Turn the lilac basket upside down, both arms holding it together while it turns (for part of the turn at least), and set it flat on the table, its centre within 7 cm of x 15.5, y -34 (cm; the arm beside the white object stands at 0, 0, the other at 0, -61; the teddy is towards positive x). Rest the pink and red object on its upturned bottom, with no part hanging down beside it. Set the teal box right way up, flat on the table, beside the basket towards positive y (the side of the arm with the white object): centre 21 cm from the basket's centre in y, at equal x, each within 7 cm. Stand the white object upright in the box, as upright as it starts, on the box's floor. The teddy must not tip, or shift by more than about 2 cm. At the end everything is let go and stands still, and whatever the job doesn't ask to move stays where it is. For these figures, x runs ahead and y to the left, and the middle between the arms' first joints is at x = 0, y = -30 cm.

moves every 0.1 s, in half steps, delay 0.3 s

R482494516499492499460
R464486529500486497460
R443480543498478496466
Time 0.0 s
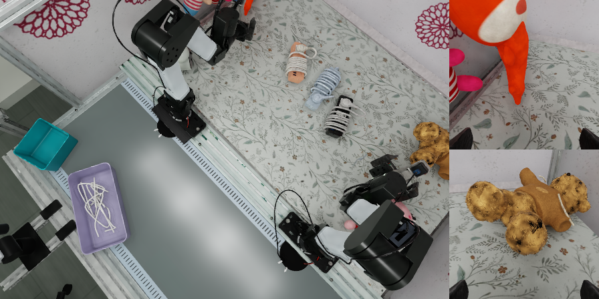C575 R643693289586527543546496411093 L516687428537530588592502461093

R432472551500472494486
R428474550497472494493
R449486534496480496500
R446494531494480497500
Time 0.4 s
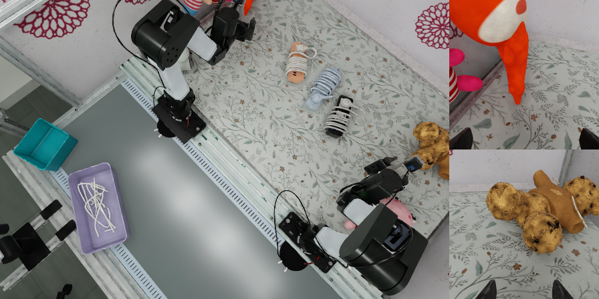C575 R636691295582526552554496416040 L516687428537530588592502461093

R440496531491478497500
R423492540493472496500
R444490527496480496500
R444496524494480497500
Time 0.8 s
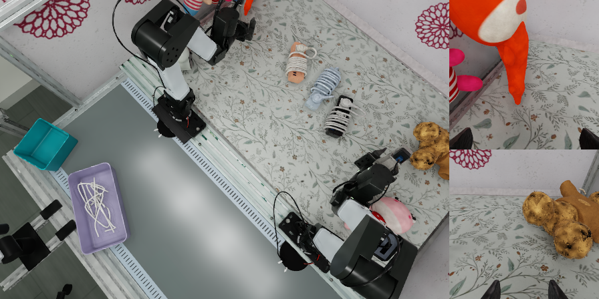C575 R626689302574525562565495424040 L516687428537530588592502461093

R438502524491478497500
R422498533491472497500
R443498523493480496500
R444504521491480497500
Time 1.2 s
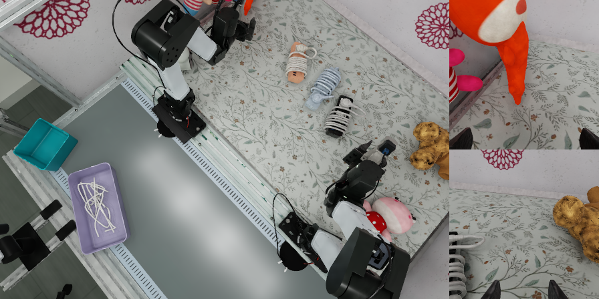C575 R614687309563525573577493436040 L516687428537530588592502461093

R437504523490478496500
R422502530490472496500
R444496521494480497500
R447496521494482497500
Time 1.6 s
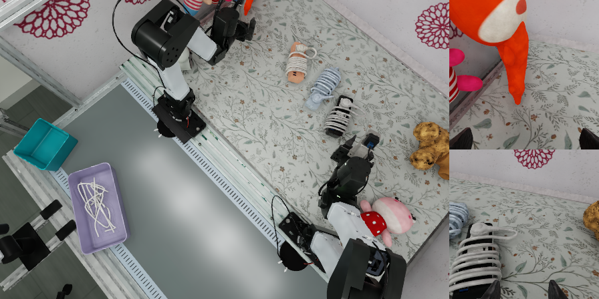C575 R605687312554528579584490446040 L516687428537530588592502461093

R438494524493478496500
R420492532493472496500
R447486527497480497500
R447486524497482497500
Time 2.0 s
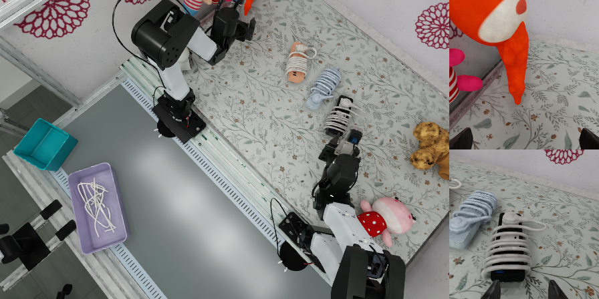C575 R593690315543533584590488459040 L516687428537530588592502461093

R436490524494478497500
R414494529493470496500
R443490523496480496500
R444496518493480496500
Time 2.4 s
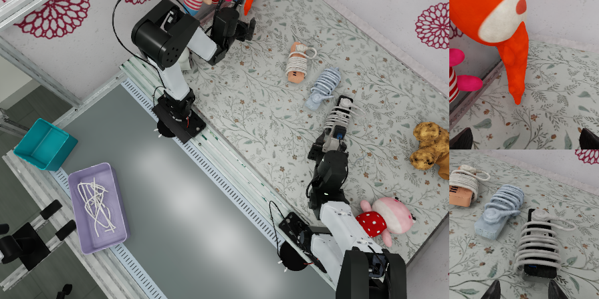C575 R583691318532537588595486472040 L516687428537530588592502461093

R433500516490478496500
R413502519489470497500
R437500517491478497500
R439502512493480496500
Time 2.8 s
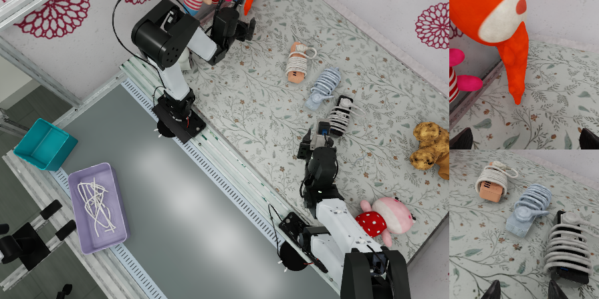C575 R572692320521540589598484485040 L516687428537530588592502461093

R429502508491476495500
R411502509490470496500
R435496510493480496500
R435498507493480496500
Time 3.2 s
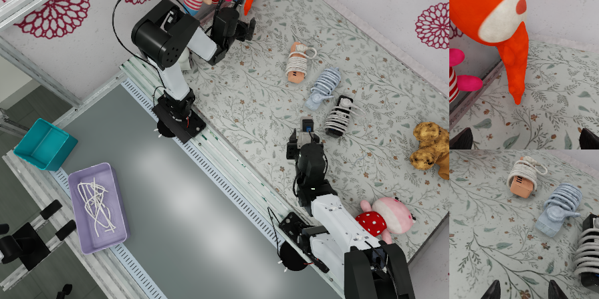C575 R561694321509546589598483499040 L516687428537530588592502461093

R426502502491476495500
R412504499491472495500
R435500502493478496500
R433498498493478496500
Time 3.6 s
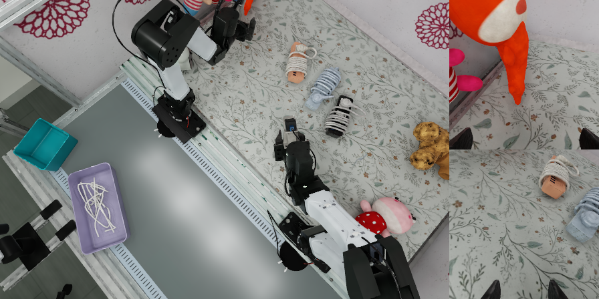C575 R550695321499550587597481512040 L516687428537530588592502461093

R428498495493476496500
R406498491491470495500
R429498493494478494500
R432498490494478494500
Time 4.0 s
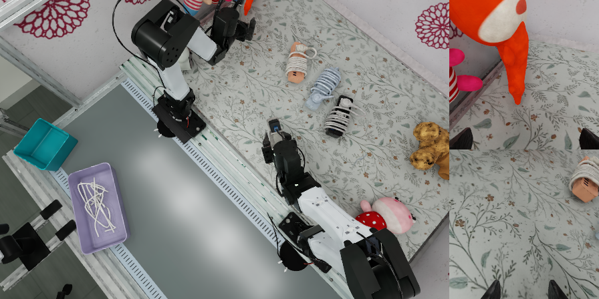C575 R539697320489554583595481525040 L516687428537530588592502461093

R427498486494478494500
R412496483493472493500
R432494488496478496500
R435492485496478496500
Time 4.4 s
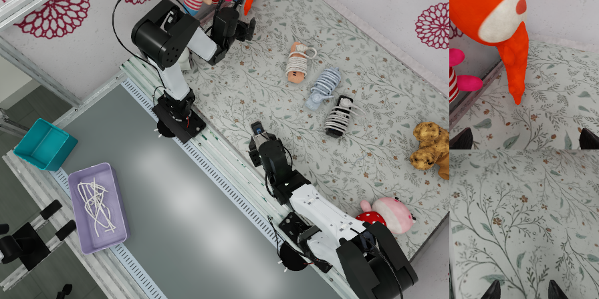C575 R527698317479558579590480539040 L516687428537530588592502461093

R430494478496476496500
R410492473494472494500
R430490481496478496500
R433488478497478497500
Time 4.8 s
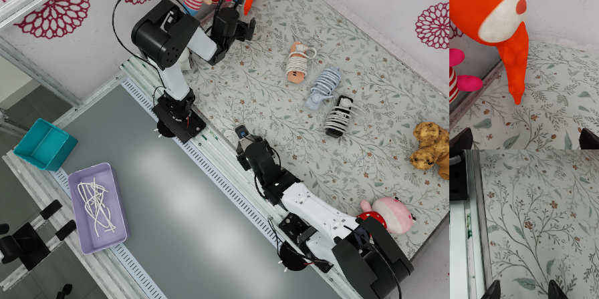C575 R516698314471561574584479550040 L516687428537530588592502461093

R431488474497478497500
R417486465498472496500
R433486475498478496500
R437482473500478497500
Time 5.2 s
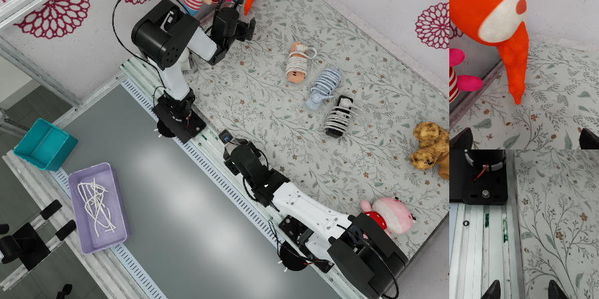C575 R505697309463563568577480560040 L516687428537530588592502461093

R434480471499478499500
R418474461499474499500
R434478471500480500500
R438476469501480499500
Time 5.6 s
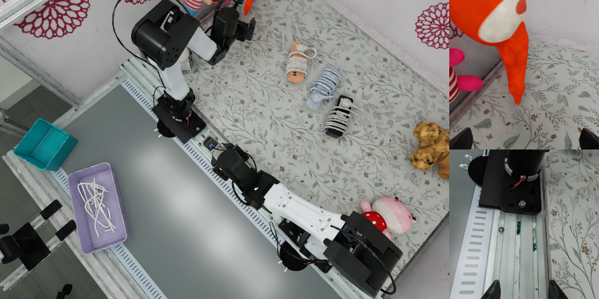C575 R495695304456565563569480569040 L516687428537530588592502461093

R440476465501478499500
R425468457501474499500
R440470468501480501500
R442468465501480501500
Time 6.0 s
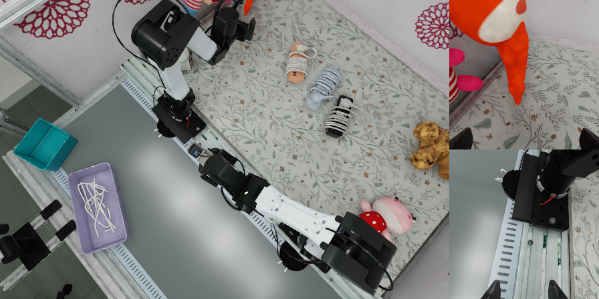C575 R485692299449565557561480577040 L516687428537530588592502461093

R444468460501480501500
R431462451503476503500
R442466462503480503500
R447464460503480503500
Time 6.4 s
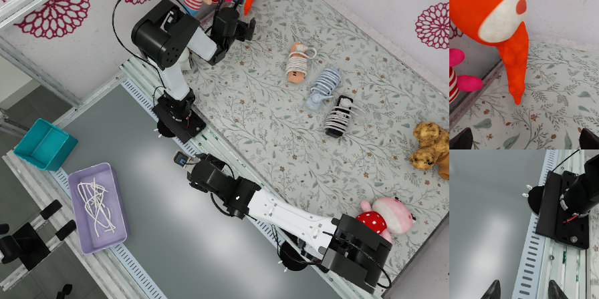C575 R476688293443564551553481583040 L516687428537530588592502461093

R447462458503480503500
R436454448504476504500
R448462459503480503500
R443450446503476506500
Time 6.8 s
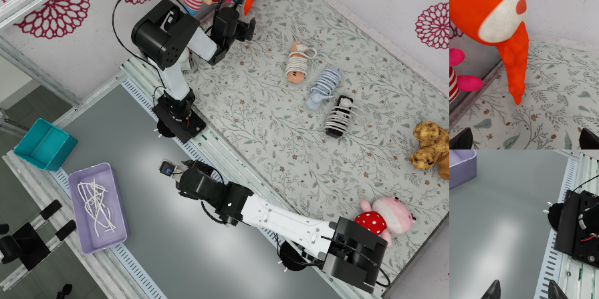C575 R468683286436562546544481588040 L516687428537530588592502461093

R435438432504472507500
R423420410506466511500
R421412403505464513500
R438424414505470510500
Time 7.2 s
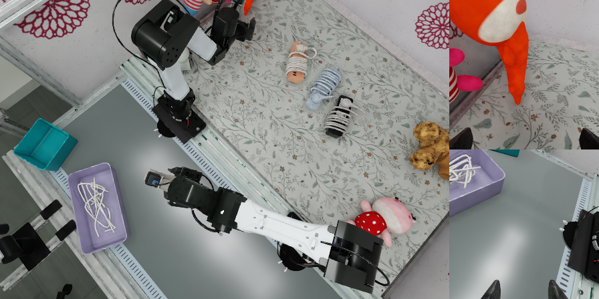C575 R459676278430559539535481592040 L516687428537530588592502461093

R451438429504474507500
R469460448503482503500
R478474465503486503500
R485486481501492501500
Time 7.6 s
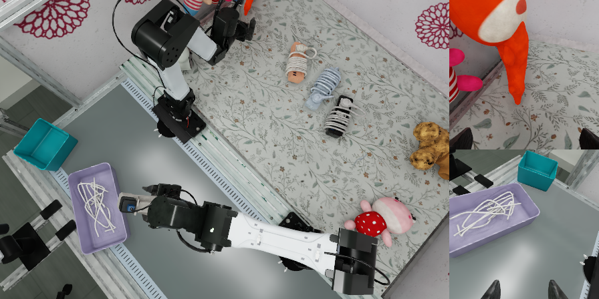C575 R448663264420552528520480596040 L516687428537530588592502461093

R490490488501494501500
R490490490
R488488492
R488488492
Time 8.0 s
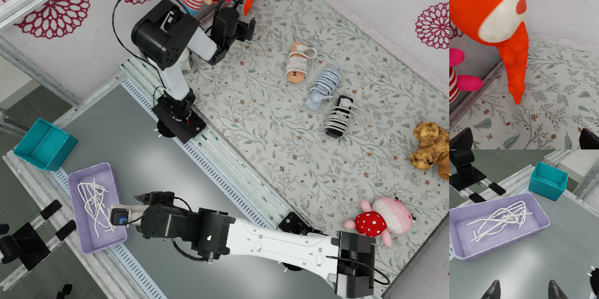C575 R446661261418552525516480597040 L516687428537530588592502461093

R488488492
R488488492
R488488492
R491488495
R494492497
R496494499
R497496500
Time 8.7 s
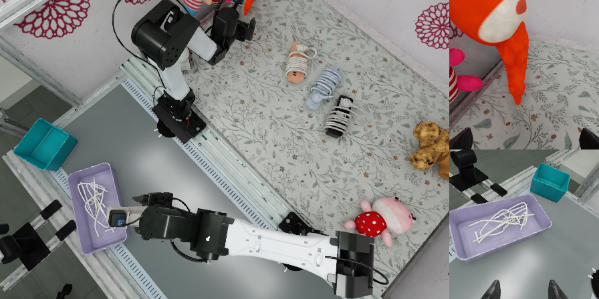C575 R446660260418552524515480597040 L516687428537530588592502461093

R497496500
R497496500
R497496500
R497496500
R497496500
R497496500
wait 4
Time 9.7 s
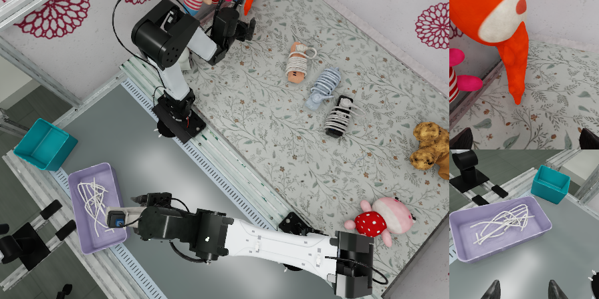C575 R445659260417551523515480597040 L516687428537530588592502461093

hold
R490504496500498494500
R480508489500494492500
R464516480500490483500
R457528470499486475500
R454538464499484469500
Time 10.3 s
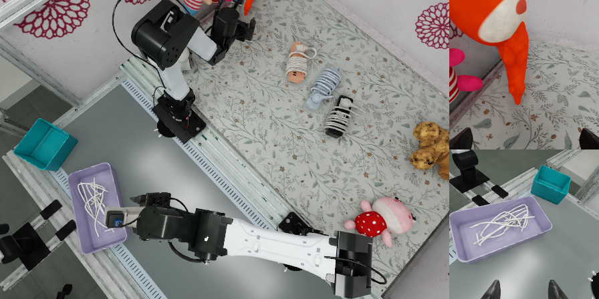C575 R443659260418552523514480597040 L516687428537530588592502461093

R459548461499482466500
R471556461498482465500
R476560458499482463500
R480560457498480462500
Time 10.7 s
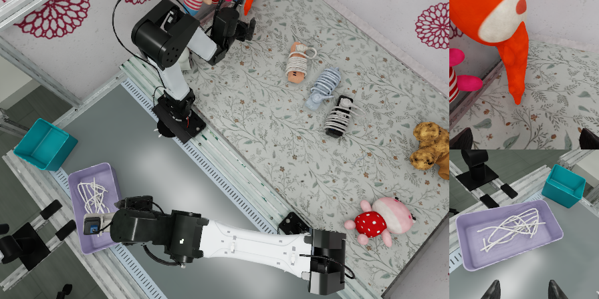C575 R432662254423562516503479598040 L516687428537530588592502461093

R485562455498480462500
R490566455498480462500
R499570455498480462500
R504572455498482462500
